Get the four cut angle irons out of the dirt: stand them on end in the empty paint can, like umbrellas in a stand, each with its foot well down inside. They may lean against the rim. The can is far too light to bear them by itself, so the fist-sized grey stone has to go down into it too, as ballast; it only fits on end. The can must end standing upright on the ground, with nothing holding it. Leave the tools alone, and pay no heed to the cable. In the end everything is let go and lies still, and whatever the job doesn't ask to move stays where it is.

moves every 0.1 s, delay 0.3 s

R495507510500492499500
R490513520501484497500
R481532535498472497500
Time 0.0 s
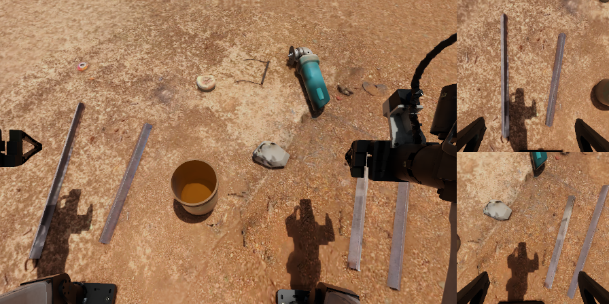C564 R570612302504587549600498497093 L392613307502588547600499497093

R472547547497463497500
R466558552497459498500
R463561552498458498500
R462559550502458499500
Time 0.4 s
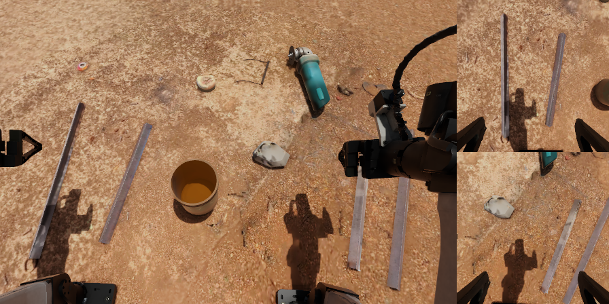C564 R567621308497590544599496515093 L392613307502588547600499497093

R462558550504459500500
R461560547506460501500
R460562545507460502500
R460564539507462503500
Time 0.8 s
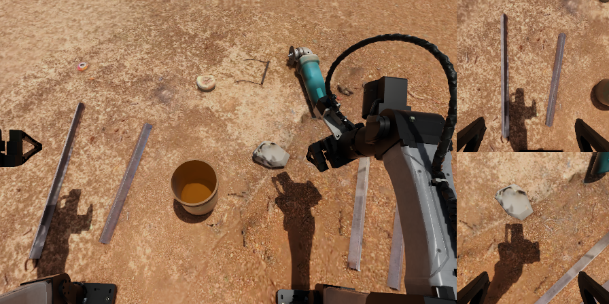C564 R558640320483593534588498548093 L392613307502588547600499497093

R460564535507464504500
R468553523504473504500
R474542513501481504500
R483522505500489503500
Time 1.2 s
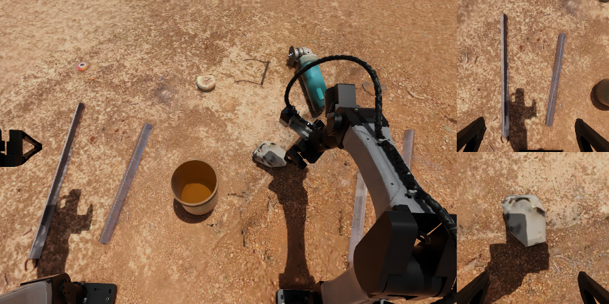C564 R547663332472593525565499576093 L392613307502588547600499497093

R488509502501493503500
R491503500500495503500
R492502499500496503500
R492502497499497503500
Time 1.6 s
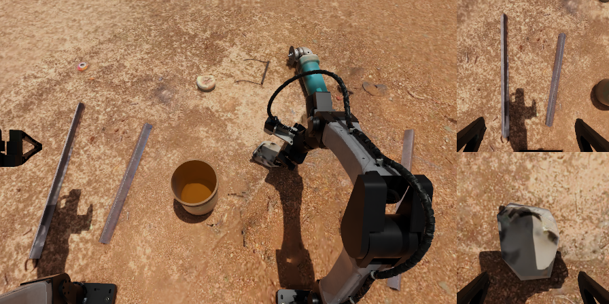C564 R541676336467592520551500586093 L392613307502588547600499497093

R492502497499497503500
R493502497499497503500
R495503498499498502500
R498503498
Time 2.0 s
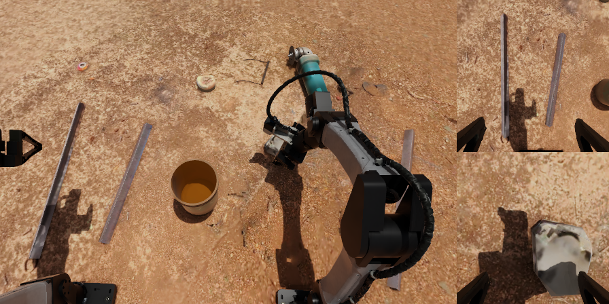C564 R540676337466592521550499587093 L392613307502588547600499497093

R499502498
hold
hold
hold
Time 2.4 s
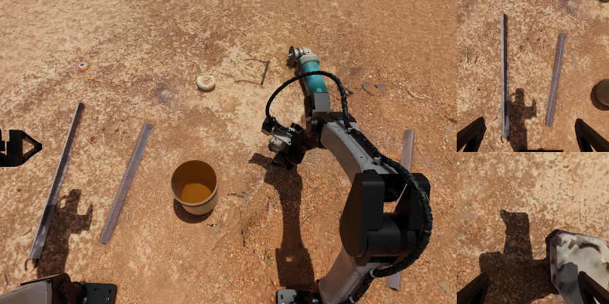C564 R539676337463591520548500588093 L392613307502588547600499497093

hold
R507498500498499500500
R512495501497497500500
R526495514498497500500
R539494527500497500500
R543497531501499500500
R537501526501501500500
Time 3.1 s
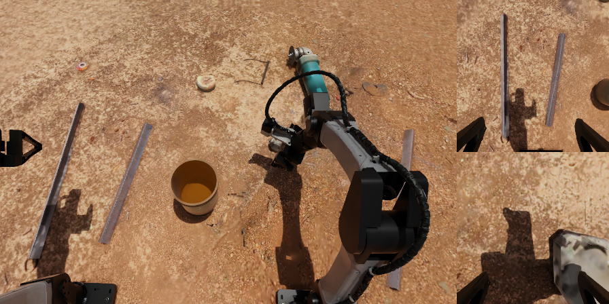C564 R539677336463591516545503589093 L392613307502588547600499497093

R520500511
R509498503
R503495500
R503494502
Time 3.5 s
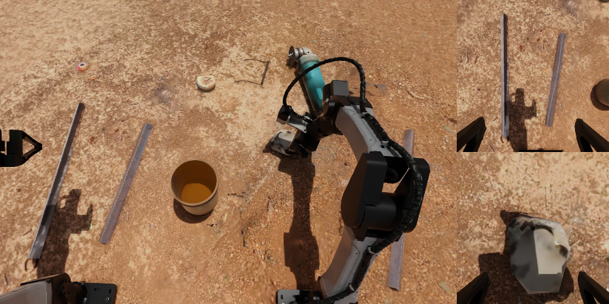C564 R552677347463591519546500589093 L392613307502588547600499497093

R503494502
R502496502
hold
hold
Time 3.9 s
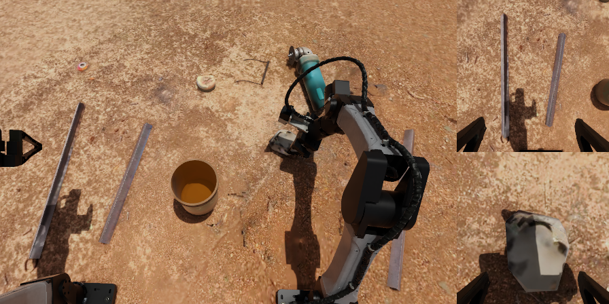C564 R552677347463591518545501589093 L392613307502588547600499497093

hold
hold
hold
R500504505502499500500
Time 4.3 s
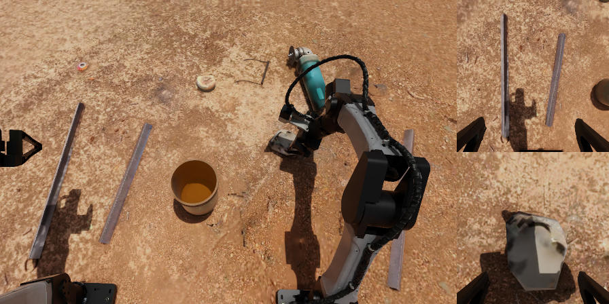C564 R552676347462591518545501589093 L392613307502588547600499497093

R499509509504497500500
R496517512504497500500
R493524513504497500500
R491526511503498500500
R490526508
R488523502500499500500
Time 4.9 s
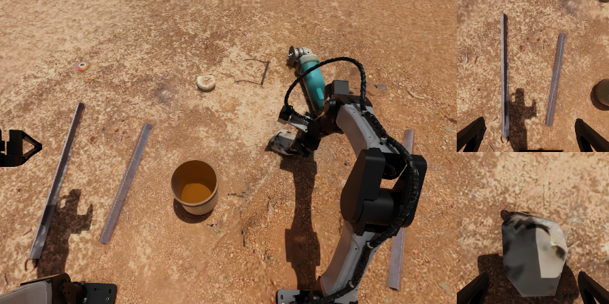C564 R552680348462591518544501590093 L392613307502588547600499497093

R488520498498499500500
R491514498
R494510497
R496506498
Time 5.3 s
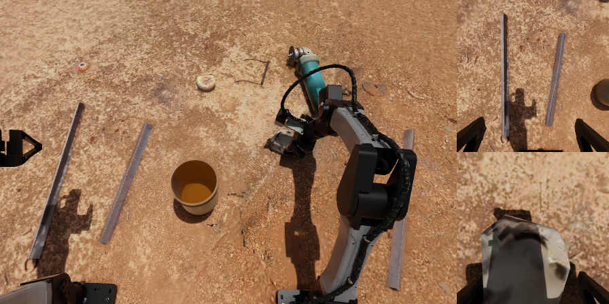C564 R551686351461590519543500590093 L392613307502588547600499497093

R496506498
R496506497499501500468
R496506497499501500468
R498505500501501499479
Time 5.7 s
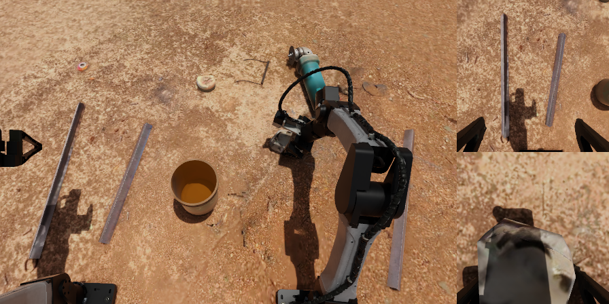C564 R550687351461590518542500591093 L392613307502588547600499497093

R498505500501501499479
R498505500500501499479
R498505500
R498505500
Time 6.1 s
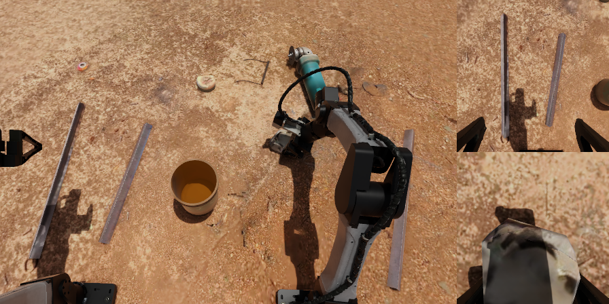C564 R549688350461590517542501591083 L392613307502588547600499497093

R498505500
R498505500
R498505500
R498505500
R498505500
R498505500
R498505500
R498505500
R498505500
R498505500
R498499496498501499490 L517500500501501492500
R497493492496501499490 L533501501502502484500
R496479488496501499490 L561503498501506474500
R495464485495501498490 L582504495500510466500
R489450468495501497490 L594502492499513462493
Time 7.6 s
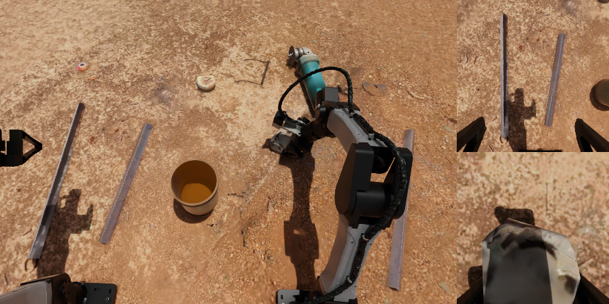C564 R549688350461590517542501591083 L393614307504588547600497497093

R483436451494501496490 L596501491497514460493
R478420434495502497490 L595498490495515460492
R475407432499504499490 L595496489494517460500
R477400439506508501490 L595493486493519461495
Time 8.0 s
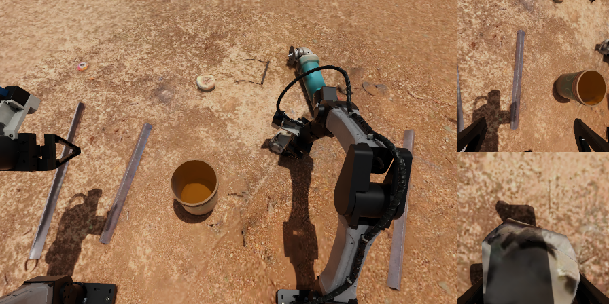C564 R548686344465593512543504590083 L420618306538582543592465484087

R481400444509510502490 L595490483492520461500
R483407444511512502490 L593486479491522462495
R483415441510513503490 L591484477490524463500
R482424436511512504490 L587485473488526465494
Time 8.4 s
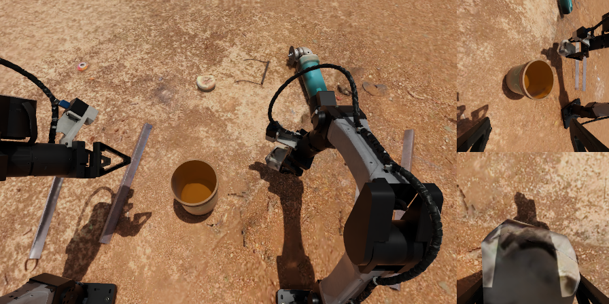C564 R542667324468595508546508589083 L446621302568568528574437475082

R481429433511512504490 L584487470487527468500
R481437432514509504490 L576487467488527471495
R481443432516507504490 L569485465489527473500
R479457435518500504490 L560488465490525476495
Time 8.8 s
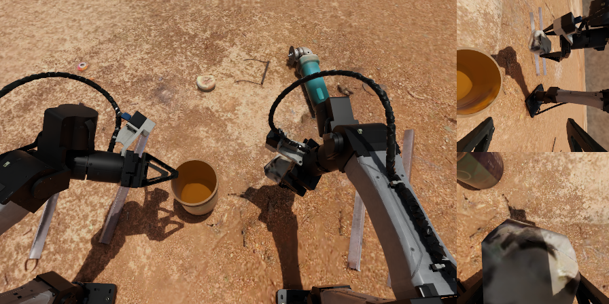C564 R537646305470594518555502584083 L474622294590544502543415470075

R477468439519494504490 L553492465491524480500
R479479455517490504490 L539500472493519487500
R481483471515489505490 L528506478494514492500
R488482494513495506490 L513502487497509495500
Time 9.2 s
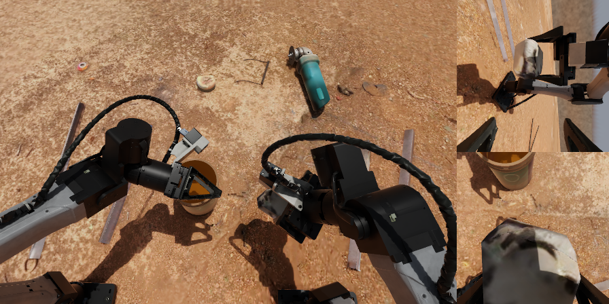C564 R529633278469591528551492585083 L499624283594520471513404477069

R492480509513500506490 L506499492499505496500
R494477514514502507490 L501498495500504497500
R494476515514502508490 L500500495499503498500
R493475514514501508490 L500502495499503499500
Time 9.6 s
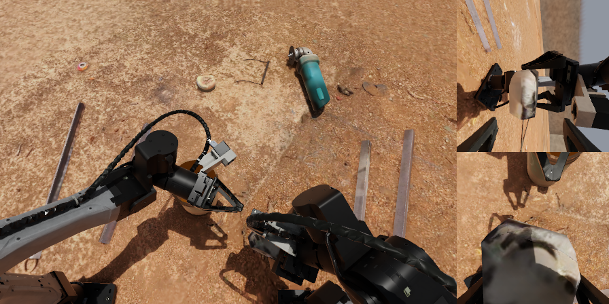C564 R526635267467591524541491591083 L506626279591513461506402481069

R492475514514501509490 L500503495499503500500
R492476514513501508490 L501502496
R492478513511500507490 L501503497
R493482512509500506490 L501502499
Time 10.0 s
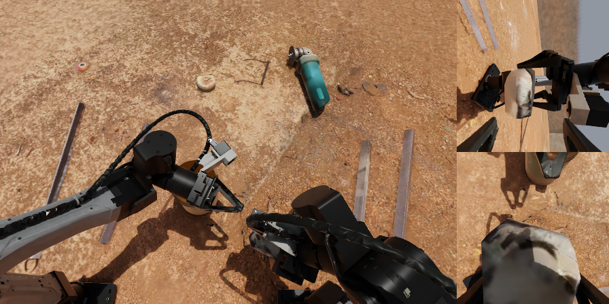C564 R526634267467591527542489590083 L506625278591512460504402481069

R494486510507500505490
R496491507504500503490
R497495503
R498498501
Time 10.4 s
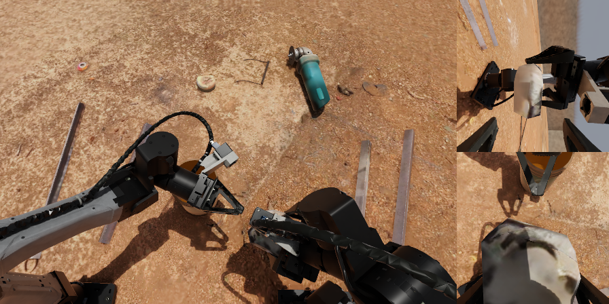C564 R525631269463587533543485589083 L506626277590512459504402481069

hold
hold
hold
L505496500502499497500
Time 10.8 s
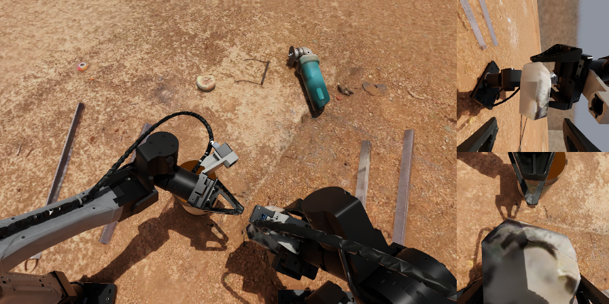C564 R524629270462585535543483588083 L506626277590512458504402481069

L511492500504498495500
L519493496504498494500
L526494494504497494500
L528496494502497495500
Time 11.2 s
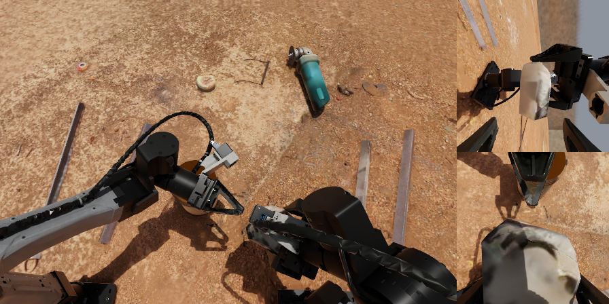C564 R524629270462585535543483588083 L506626277590511458503402481069

L527495494502496497500
L521493497501496497500
L516491499501497497500
L510492503501497497500
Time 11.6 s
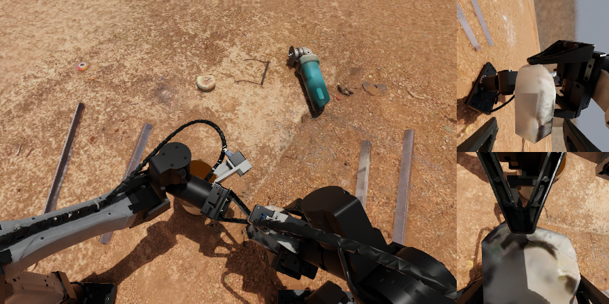C564 R524629270462585535543483588083 L513627272589510456500402479069

L507493506501497498500
L504493506501497498500
L504493505501497498500
L503494505501497498460
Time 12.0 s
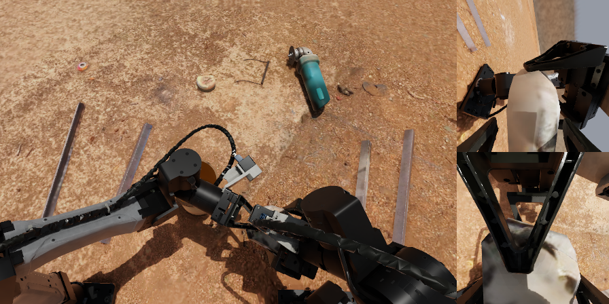C564 R524629270462585535543483588083 L517627270589509456499402478069

L503494505501497499460
L503494504500497499470
L502497504500497500480
L502497504500497500480
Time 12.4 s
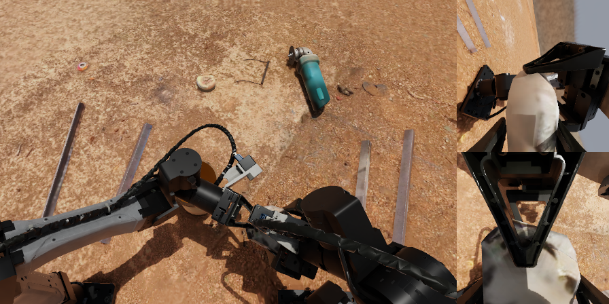C564 R524629270462585535543483589083 L517627271589509456499403478046

L502496504500497499480
L502497504
L502497504
L502497504
L502497504
L502497504
L502497503
L501498503
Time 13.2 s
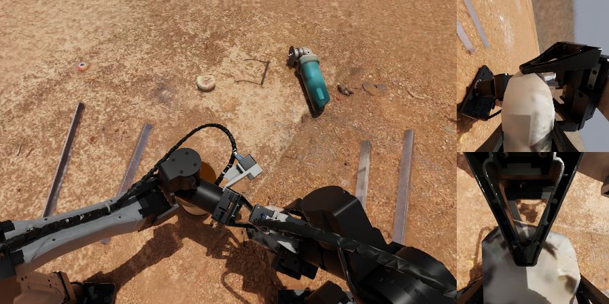C564 R524629270462585535543483588083 L517626271589508456498403477041

L501498503
L501499502
L501499502
hold
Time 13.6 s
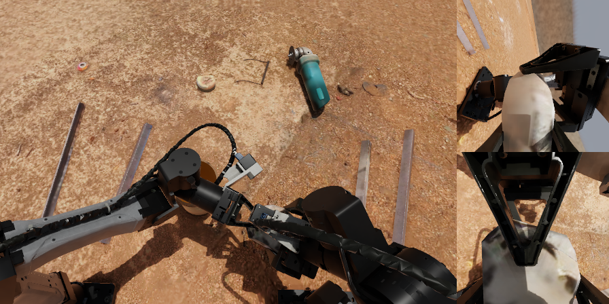C564 R524629271462585536544482588083 L518626271590508457498403478041

R499501498
R499501498
R499501498
R499501498
R500502497
R501503495498498499490 L500499500
R505499489496497498514 L499499501
R510494482494497497509 L497499501501501500490
R516478477494499499509 L494500502
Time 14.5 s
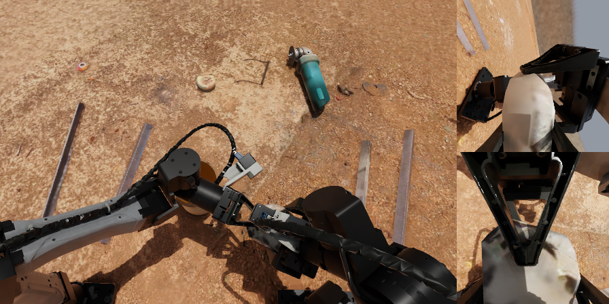C564 R524629271462585537544482588083 L518626271590508458498402478041

R527474471492502496500 L487493497503506497490
R539476484490516496500 L482486492506510494490
R545479498489527498500 L479481489508512493490
R553499518483537497493 L477485488513513496490
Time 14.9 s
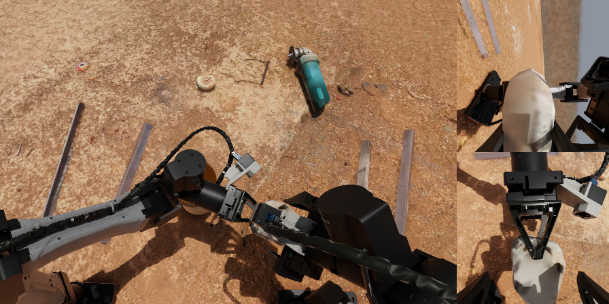C564 R523617271453578541544480588092 L519632275593515466510402484041

R557516530478542498493 L475490487516513500490
R561540533471542497492 L473486487523515502490
R562554531468540497495 L472474488528517501490
R562565523466536496493 L472452491536521497490
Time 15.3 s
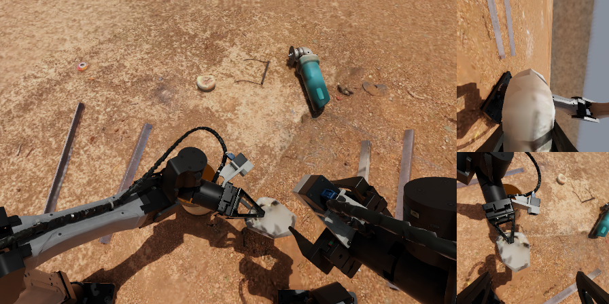C564 R535600277461571559568478570088 L516640279592525470521403485041

R563572517466533496495 L473437494540524494490
R563580508464530496494 L470427496545529494490
R561584502464528497500 L468425497547531496490
R559583495466526498493 L463427498547534500490
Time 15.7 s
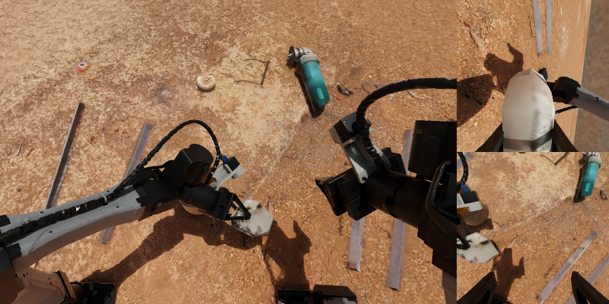C564 R552610295483582555590491542079 L509651282581553476544417466041

R557584490466525499495 L459431498546535504490
R555585485467525500493 L455437499543536509490
R553585482468524500495 L453443500541536513490
R551583480471524501493 L449454500535535519490
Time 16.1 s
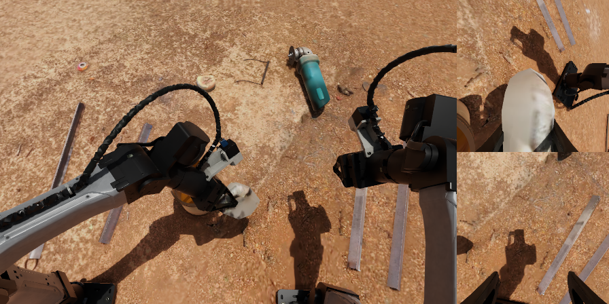C564 R570631305495593537598498518071 L500640289567573490545449426041

R551581480473524501500 L447464502530534525490
R549576481477524502494 L448476503522531529490
R547572482479523502500 L451486504516528532490
R534558476480518503500 L468492500508521522490
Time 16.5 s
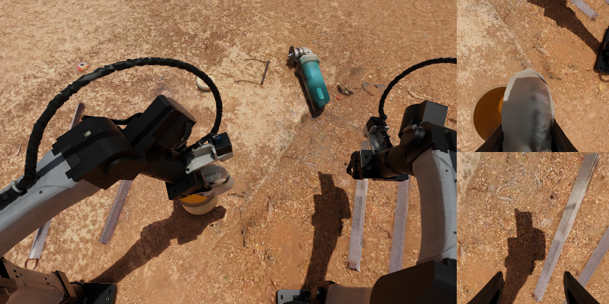C564 R590656311500598519600501491061 L483626297543589514527502404041

R523544473481514503500 L483493496502516512490
R509525470483508503500 L494491490498512502490
R501515469484505503500 L500489487496510497490
R495513465483503503500 L502488486496508494490
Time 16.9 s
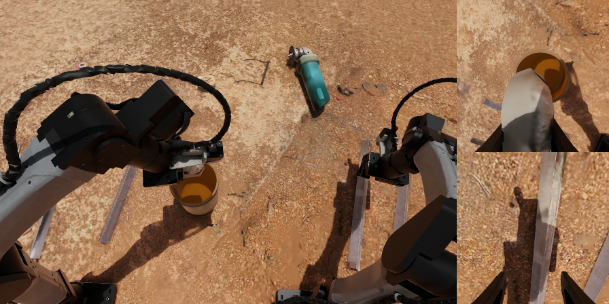C564 R602672314501599513597502474058 L473625302518595524509523403041

R493514463482503504500 L503488485495507494490
R492515461481503504500 L503488485495507493490
R492515461481503504500 L504488485494507493490
R491514462482502505500 L504490485494506493490
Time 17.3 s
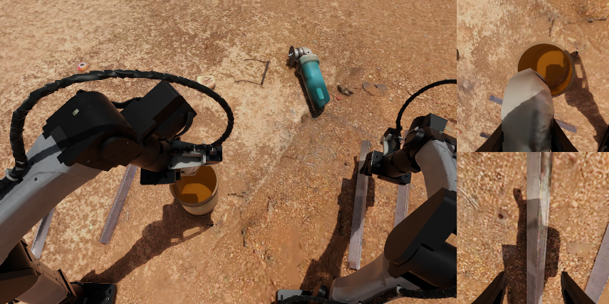C564 R606674316503599515596502471058 L471625303514596525504524403041

R489512466484502506500 L504491486495505493490
R488508472487501506500 L504494488495504494490
R488506478490500505500 L503494490496503495490
R489504483493500505500 L502494492497501496490
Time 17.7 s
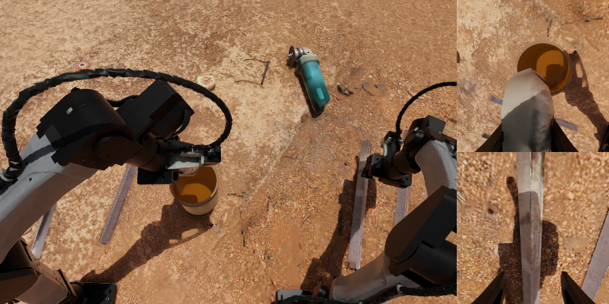C564 R607676313504600509595499469058 L471624302515596523501523403041

R492502489495500504500 L501494494499500496490
R495500495498500502500 L501494497
R498499499 L501496499
hold
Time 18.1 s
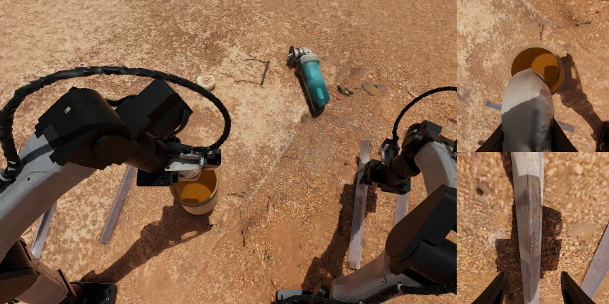C564 R605677308501600500595499468058 L472623300519596519499519402041

L502504502
L502505502
L502505503
L502505502
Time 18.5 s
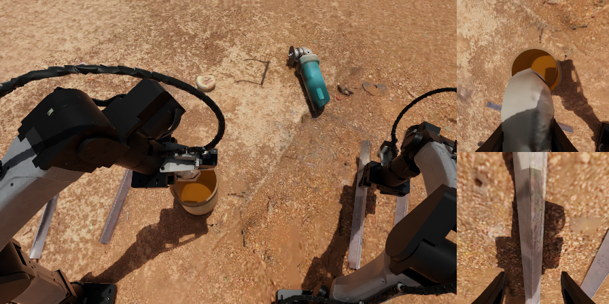C564 R604677306500600498595500468058 L471621299522596520499520402041

L502505502
L502505502
L501504501
L501503501
L501503501
L500502501
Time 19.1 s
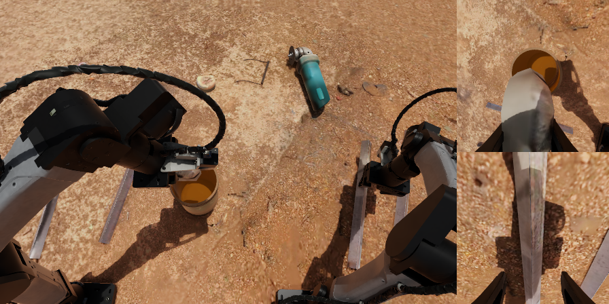C564 R604677306500600498595500468058 L472621299522596520500520402041

L500502501
R502505506503500499500 L503510503498501502490
R504511510505500498500 L505517504496502502490
R504521510505500498500 L507532506493501505490
R503529509504500498500 L508545508490501508490
R501532506 L509551507488502510490
R499534504501500500500 L509552505488502511490
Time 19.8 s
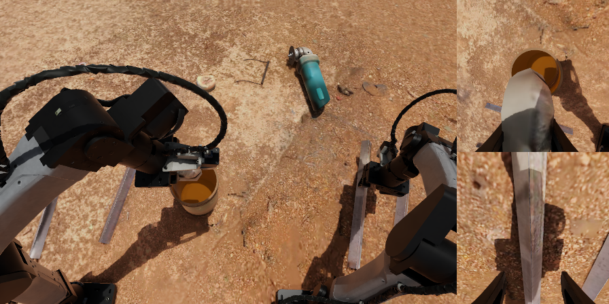C564 R605680307501600501595499468058 L472624300521596518500518402041

R500526503500500501500 L509550501488502509490
R500520503 L508548497488502508490
R500515502 L506547493489502507490
R498515501 L505547491489503506490
